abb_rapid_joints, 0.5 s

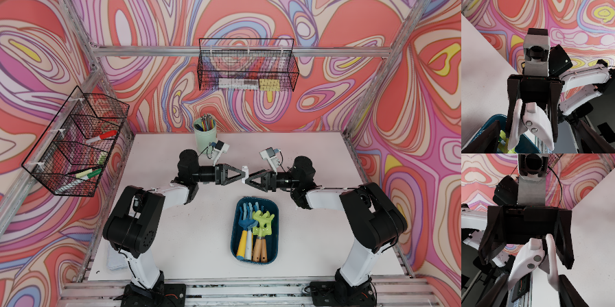R joints 23 104 47 55 -67 47, 319 -8 210, 2 100 -1, 65 -1 -76, 50. L joints -19 102 52 50 70 -50, 331 18 229, 0 -100 0, -63 0 78, 81. Camera -116 61 887, 63 -1 -77, -1 -100 0
T_ROB_R: MoveAbsJ [22.9,103.7,47.1,55.1,-66.7,47.2], vmax, fine, tool0;
T_ROB_R: g_MoveTo 50.0;
T_ROB_L: MoveAbsJ [-19.4,102.3,51.6,50.1,70.4,-50.4], vmax, fine, tool0;
T_ROB_L: g_MoveTo 80.8;

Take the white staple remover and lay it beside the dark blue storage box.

T_ROB_R: MoveAbsJ [20.8,102.9,46.2,55.4,-69.4,47.1], vmax, fine, tool0;
T_ROB_R: g_MoveTo 43.3;
T_ROB_L: MoveAbsJ [-19.5,102.5,51.3,49.9,69.8,-50.2], vmax, fine, tool0;
T_ROB_L: g_MoveTo 82.0;
